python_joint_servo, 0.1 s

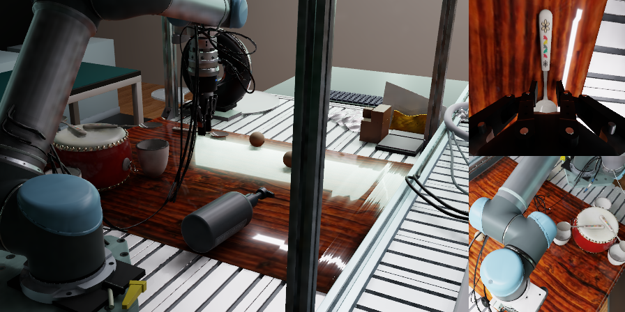R joints 7 -51 63 -101 -89 -89, 723 201 14, 0 0 -100, 99 12 0, 31. Camera -516 -587 507, 81 45 -37, 49 -87 0
arm.servo_j([0.121, -0.894, 1.100, -1.766, -1.562, -1.551])
arm.gripper.move(0.031)

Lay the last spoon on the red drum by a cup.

arm.servo_j([0.122, -0.897, 1.106, -1.770, -1.562, -1.551])
arm.gripper.move(0.000)
